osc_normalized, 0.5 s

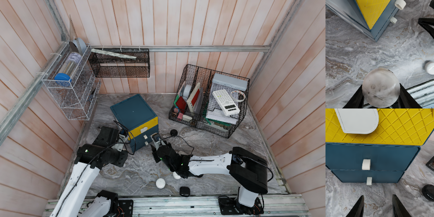R 274 99 113, 77 48 -43, 54 -84 3, 41. L 185 253 180, 36 -13 -92, -38 -93 -2, 48. Camera -111 66 888, 63 -1 -78, -2 -100 0

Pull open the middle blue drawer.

[0.002, 0.093, -0.002, 0.027, -0.027, 0.003, 0.21, -0.002, -0.001, -0.001, 0.004, -0.006, 0.004, 0.11]
